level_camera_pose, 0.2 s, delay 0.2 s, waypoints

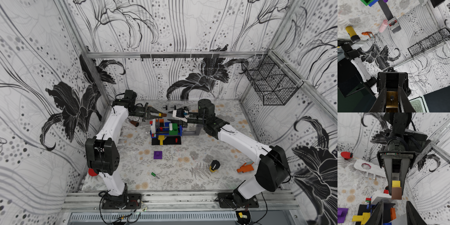R 7 574 455, -96 18 24, 12 -50 86, 35. L -50 599 481, 96 29 2, 14 -50 85, 15. Camera 895, 0 77 64, 100 1 0
R502643364404518524512450586035 L487650370596529502514450585015

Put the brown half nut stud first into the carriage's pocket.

R497643365405518525513450585035 L487650371596528502513451586000
